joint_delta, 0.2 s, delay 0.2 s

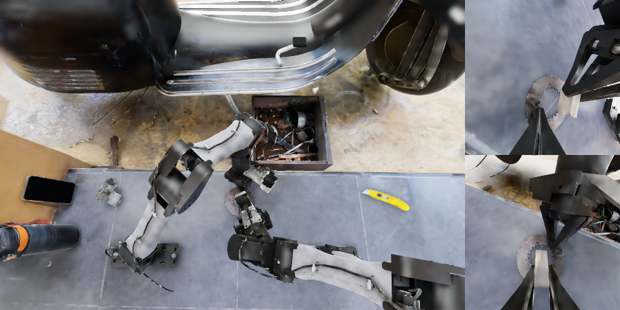R joints 80 76 23 -4 40 41, 144 -29 45, 69 30 -66, 43 -90 4, 18. L joints -42 138 104 -84 32 87, 200 -29 20, -66 -12 -75, -67 55 50, 0. Camera 87 1 775, 30 1 -95, 2 -100 -1

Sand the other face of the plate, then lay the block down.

R425556536581424408487 L499513506501500499500
